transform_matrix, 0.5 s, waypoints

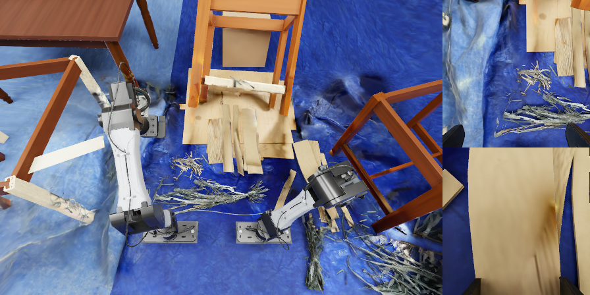R 203 -455 38, 54 1 -84, 17 -98 11, 68. L 276 228 398, 47 1 -88, 1 -100 0, 92. Camera -180 -21 1079, 49 1 -87, 1 -100 0
right matrix: 0.822 0.173 0.542 0.203 0.203 -0.979 0.005 -0.455 0.532 0.106 -0.840 0.038; gripper: 0.068
left matrix: 0.884 0.013 0.468 0.276 0.009 -1.000 0.010 0.228 0.468 -0.004 -0.884 0.398; gripper: 0.092

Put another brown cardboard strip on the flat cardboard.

right matrix: 0.826 0.092 0.556 0.262 0.135 -0.990 -0.036 -0.375 0.547 0.105 -0.830 0.106; gripper: 0.050
left matrix: 0.883 0.013 0.469 0.276 0.010 -1.000 0.010 0.228 0.469 -0.004 -0.883 0.399
